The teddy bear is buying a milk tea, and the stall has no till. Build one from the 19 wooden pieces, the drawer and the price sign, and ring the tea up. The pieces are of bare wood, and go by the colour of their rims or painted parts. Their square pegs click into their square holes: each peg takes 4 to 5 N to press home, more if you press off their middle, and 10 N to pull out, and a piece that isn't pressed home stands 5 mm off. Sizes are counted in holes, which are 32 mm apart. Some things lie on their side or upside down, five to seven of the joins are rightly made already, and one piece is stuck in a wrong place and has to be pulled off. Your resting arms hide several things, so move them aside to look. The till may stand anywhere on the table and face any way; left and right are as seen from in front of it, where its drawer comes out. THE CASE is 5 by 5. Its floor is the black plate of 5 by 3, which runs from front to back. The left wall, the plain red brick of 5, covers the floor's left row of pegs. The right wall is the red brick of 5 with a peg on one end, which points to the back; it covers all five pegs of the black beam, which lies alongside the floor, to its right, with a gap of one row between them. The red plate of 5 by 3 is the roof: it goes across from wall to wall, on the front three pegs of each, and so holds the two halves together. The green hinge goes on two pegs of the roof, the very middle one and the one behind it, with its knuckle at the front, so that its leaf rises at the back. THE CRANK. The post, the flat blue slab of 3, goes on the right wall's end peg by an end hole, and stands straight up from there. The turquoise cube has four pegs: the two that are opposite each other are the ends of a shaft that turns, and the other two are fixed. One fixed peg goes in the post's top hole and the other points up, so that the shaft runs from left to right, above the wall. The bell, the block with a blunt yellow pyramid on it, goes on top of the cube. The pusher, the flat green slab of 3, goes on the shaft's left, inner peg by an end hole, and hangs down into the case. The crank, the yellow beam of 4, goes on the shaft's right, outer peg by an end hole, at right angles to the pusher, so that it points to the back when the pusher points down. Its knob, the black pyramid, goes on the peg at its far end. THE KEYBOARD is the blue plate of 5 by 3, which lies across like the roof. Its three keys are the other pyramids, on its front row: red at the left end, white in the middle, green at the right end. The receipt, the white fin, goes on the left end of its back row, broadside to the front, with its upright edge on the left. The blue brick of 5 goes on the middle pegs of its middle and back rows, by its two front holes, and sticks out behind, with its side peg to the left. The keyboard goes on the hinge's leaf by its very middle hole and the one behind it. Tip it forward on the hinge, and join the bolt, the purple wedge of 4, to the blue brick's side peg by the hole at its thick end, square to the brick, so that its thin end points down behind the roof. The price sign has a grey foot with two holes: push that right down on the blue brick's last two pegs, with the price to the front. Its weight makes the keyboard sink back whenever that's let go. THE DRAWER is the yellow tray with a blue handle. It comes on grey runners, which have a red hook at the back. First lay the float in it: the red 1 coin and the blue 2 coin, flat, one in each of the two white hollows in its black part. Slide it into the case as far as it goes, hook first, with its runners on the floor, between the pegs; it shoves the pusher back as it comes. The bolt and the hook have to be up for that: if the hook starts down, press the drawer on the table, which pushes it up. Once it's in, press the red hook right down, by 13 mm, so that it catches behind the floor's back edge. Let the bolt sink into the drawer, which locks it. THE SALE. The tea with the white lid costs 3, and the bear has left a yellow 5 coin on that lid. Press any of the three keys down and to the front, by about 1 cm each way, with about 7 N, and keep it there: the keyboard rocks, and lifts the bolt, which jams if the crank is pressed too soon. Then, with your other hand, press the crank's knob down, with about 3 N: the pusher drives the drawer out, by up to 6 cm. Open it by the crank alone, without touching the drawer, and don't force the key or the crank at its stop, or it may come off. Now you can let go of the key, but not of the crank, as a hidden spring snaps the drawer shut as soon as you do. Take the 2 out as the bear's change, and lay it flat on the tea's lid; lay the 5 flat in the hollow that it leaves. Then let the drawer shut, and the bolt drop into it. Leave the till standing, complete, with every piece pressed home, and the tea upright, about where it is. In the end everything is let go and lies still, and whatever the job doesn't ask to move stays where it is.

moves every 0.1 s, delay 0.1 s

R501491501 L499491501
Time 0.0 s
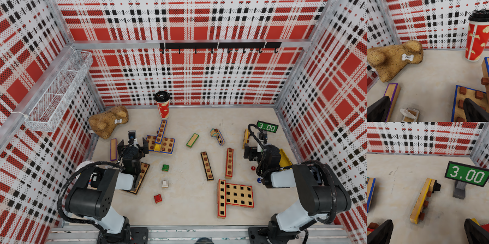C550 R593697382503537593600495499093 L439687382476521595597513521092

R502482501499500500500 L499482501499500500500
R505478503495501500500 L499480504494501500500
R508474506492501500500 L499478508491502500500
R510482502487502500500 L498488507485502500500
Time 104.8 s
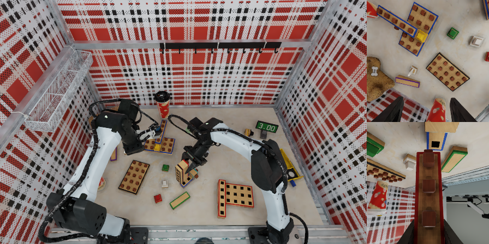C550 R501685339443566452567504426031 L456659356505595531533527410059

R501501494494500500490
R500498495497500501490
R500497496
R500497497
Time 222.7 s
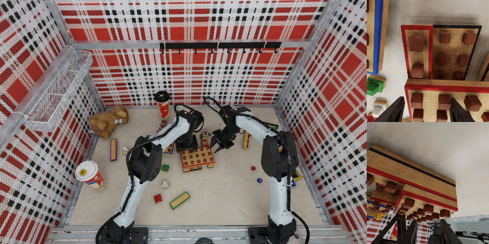C550 R540697373454587483562517424030 L505703372498600499598502519056

R519484512520475508500 L505494504521500502500
R519485513521475508500 L505494504522500502500
R519486513521475508500 L505494505522500502500
R520487513522475508500 L505494505522499502500
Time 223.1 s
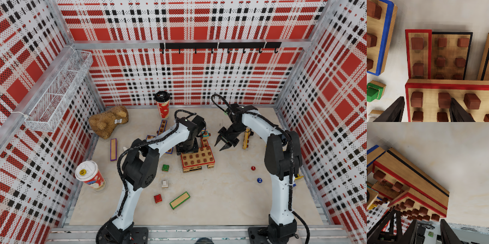C550 R546696376452586485575532442030 L505703372494598520598502518056

R520489513522475508500 L505494506522499501500
R519490512523475508500 L505495507522499501500
R519491511523475507500 L505496507522499501500
R519492511523475507500 L504497507518499500500
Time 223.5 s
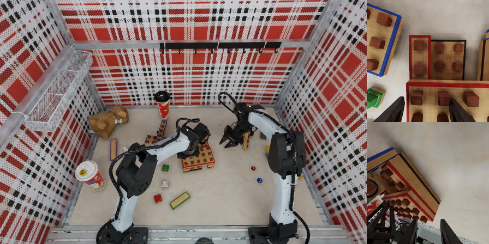C550 R552697379449585489582545465030 L505703372490592539598503518056

R519490512524475506500 L504498507513499499500
R520490512524475506500 L504499507508499498500
R520492511524475506500 L503499506505499497500
R520492510524475505500 L502499504503499498500
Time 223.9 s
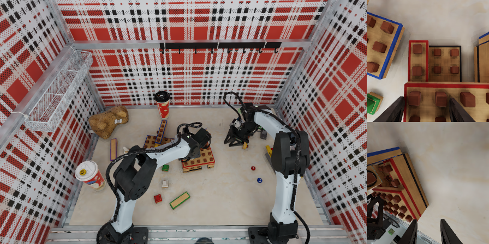C550 R559697382447584493585553492030 L506702373490588547598502518056

R519493510524476505500 L500499503
R519493510524476504500 L500499502
R519494510525476504500
R520494509525476504500
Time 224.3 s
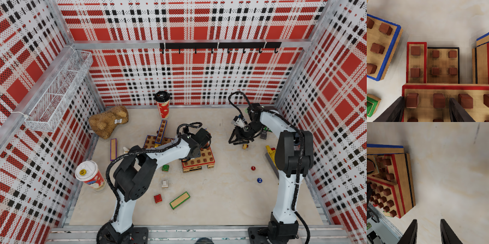C550 R564698384445584496582555516030 L506703373490587548598501518056

R520494509525476504500
R520493509525476503500
R519494509526476503500
R519495508525476502500
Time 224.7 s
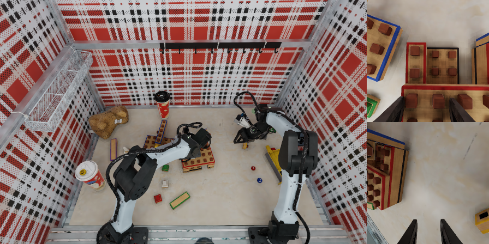C550 R571699386443582502575551543030 L506703373491587548598501518056

R519496507525477502500
R520495507525477501500
R520497506525477501500
R520497506525477501500
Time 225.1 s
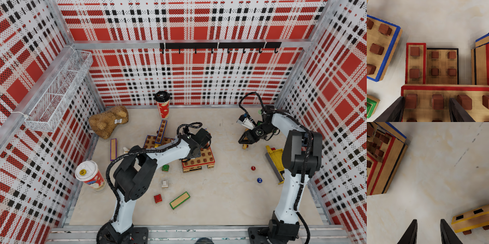C550 R578701388442581508562538569030 L506703373490587549598501518056

R520498506525477500500
R520499506525478500500
R519501505525478499500
R519504504524479499500
